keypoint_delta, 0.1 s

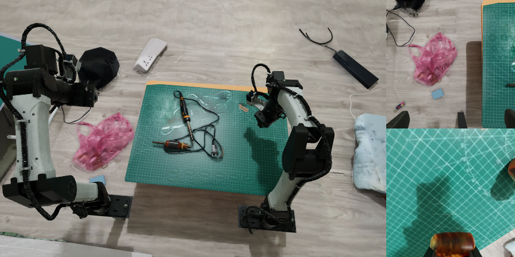R 298 845 465, -1 100 3, 79 -1 62, 29. L -354 641 443, 3 89 46, 100 -1 -6, 94. Camera 942, 1 89 46, 100 -2 0

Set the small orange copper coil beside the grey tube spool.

R542510500509496547469497503 L500500500
